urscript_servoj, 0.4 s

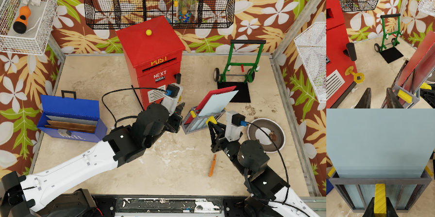R joints 33 40 19 8 6 20, 264 -149 200, 86 45 -23, 37 -87 -32, 12. L joints -54 81 64 -6 -18 -12, 303 -31 277, 75 -54 -37, -55 -83 9, 23. Camera -5 10 855, 45 2 -89, 1 -100 -2
servoj([0.5829, 0.6920, 0.3305, 0.1432, 0.1010, 0.3534]) # right
rq_move(222) # right
servoj([-0.9447, 1.4142, 1.1240, -0.1008, -0.3090, -0.2118]) # left
rq_move(191) # left

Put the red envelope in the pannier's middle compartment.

servoj([0.5898, 0.6922, 0.3502, 0.1369, 0.0747, 0.3714]) # right
rq_move(254) # right
servoj([-0.7905, 1.3696, 0.8950, 0.3664, 0.2540, 0.0267]) # left
rq_move(193) # left
